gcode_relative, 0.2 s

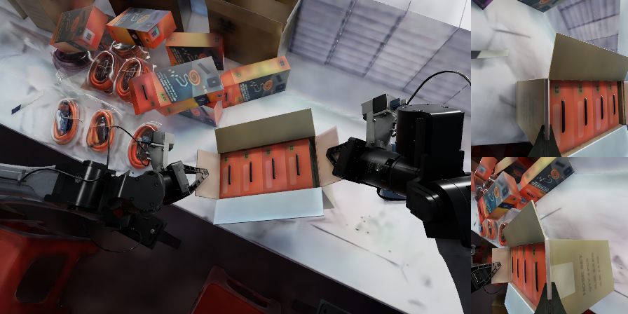R 266 -76 285, 30 59 -75, 32 -80 -50, 2. L 153 148 181, 73 -48 -49, 25 -48 84, 2. Camera 2 -2 805, 32 15 -93, 43 -90 0

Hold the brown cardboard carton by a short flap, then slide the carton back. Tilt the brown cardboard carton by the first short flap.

T1 G91 G1 X8.6 Y-19.0 Z-8.9 A4.2 B2.0 C0.1 S0.0
T2 G91 G1 X3.7 Y-10.0 Z4.2 A-2.5 B-1.0 C0.1 S0.0
